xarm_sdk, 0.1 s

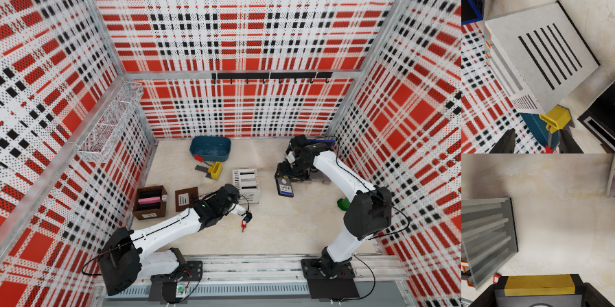R 341 -163 160, 17 32 -93, -1 -95 -32, 70. L 258 71 160, 70 -36 -62, -41 52 -75, 37. Camera -138 87 896, 65 -1 -76, -1 -100 0
right.set_servo_cartesian([341.1, -162.7, 160.3, -160.9, -9.1, -3.7])
right.set_gripper_position(657)
left.set_servo_cartesian([258.0, 70.7, 160.1, -129.7, 12.3, -127.1])
left.set_gripper_position(344)

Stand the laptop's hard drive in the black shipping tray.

right.set_servo_cartesian([341.0, -159.6, 164.5, -160.2, -9.2, -3.6])
right.set_gripper_position(271)
left.set_servo_cartesian([252.5, -22.0, 193.6, -114.3, 9.5, -139.9])
left.set_gripper_position(346)
